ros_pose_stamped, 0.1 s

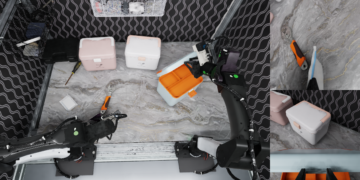R 362 -258 286, 73 47 -49, 54 -84 0, 31. L 141 139 130, 62 -24 -74, -72 -55 -42, 1. Camera -99 17 897, 46 -2 -89, -3 -100 1
right_pose: {position: {x: 0.3617, y: -0.2581, z: 0.2856}, orientation: {x: -0.828, y: -0.245, z: -0.484, w: 0.143}}
right_gripper: {position: 0.0306}
left_pose: {position: {x: 0.1408, y: 0.1393, z: 0.1300}, orientation: {x: -0.807, y: 0.469, z: -0.354, w: 0.055}}
left_gripper: {position: 0.0008}

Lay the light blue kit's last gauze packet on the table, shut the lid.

right_pose: {position: {x: 0.3177, y: -0.2821, z: 0.2327}, orientation: {x: -0.851, y: -0.250, z: -0.438, w: 0.142}}
right_gripper: {position: 0.0272}
left_pose: {position: {x: 0.1279, y: 0.1288, z: 0.0944}, orientation: {x: -0.814, y: 0.453, z: -0.358, w: 0.069}}
left_gripper: {position: 0.0000}
